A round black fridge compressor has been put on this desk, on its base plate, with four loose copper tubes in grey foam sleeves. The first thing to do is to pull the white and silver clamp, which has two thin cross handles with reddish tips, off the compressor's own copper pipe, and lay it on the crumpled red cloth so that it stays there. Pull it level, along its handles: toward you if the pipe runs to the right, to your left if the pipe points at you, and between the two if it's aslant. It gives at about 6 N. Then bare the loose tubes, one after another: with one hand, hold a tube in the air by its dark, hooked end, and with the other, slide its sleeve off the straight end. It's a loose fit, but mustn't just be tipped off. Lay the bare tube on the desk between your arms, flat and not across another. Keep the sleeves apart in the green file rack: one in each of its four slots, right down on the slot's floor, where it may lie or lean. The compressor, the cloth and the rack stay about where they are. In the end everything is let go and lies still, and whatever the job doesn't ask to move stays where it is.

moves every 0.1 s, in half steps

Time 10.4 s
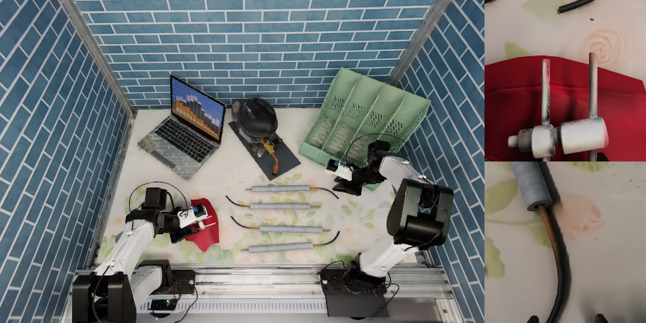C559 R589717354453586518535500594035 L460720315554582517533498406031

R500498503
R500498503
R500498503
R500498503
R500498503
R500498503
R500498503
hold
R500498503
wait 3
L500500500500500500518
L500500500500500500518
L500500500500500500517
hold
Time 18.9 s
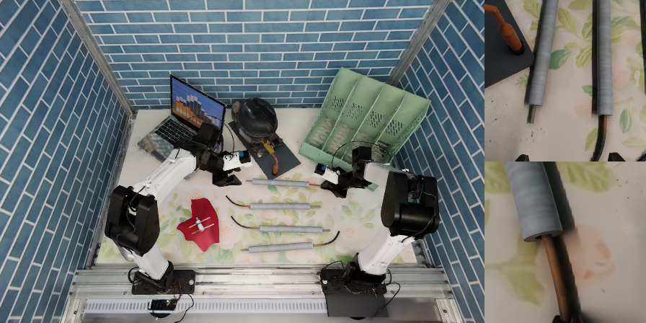C559 R580729359450584522535497593006 L499695351565576501504498400048

R503500500500500500495
R503500500500500500495
R503500500500500500495
R504478489494500499495
R505456478488500502495
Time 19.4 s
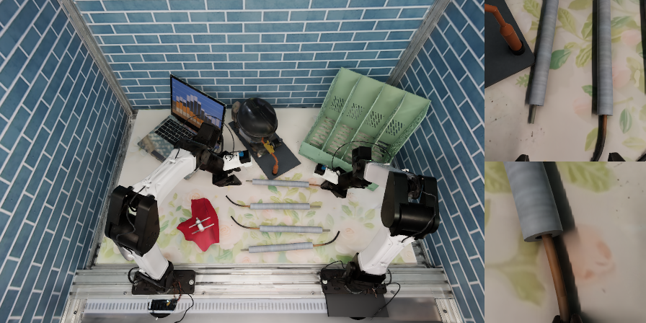C559 R580729358450584520535498594006 L499695351565576501504498400048

R502422475487500500495
R499388480492502499495
R490362485497502497495
R478356482497502497495
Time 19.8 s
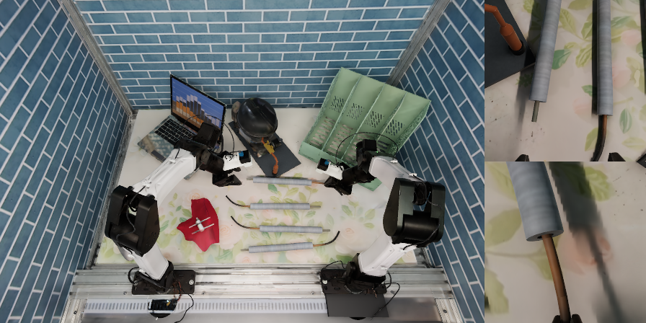C559 R581716356452586517535502594006 L499695351565576501504498400048

R471378487500500497495
R470402489502498499495
R482438491
R492456494
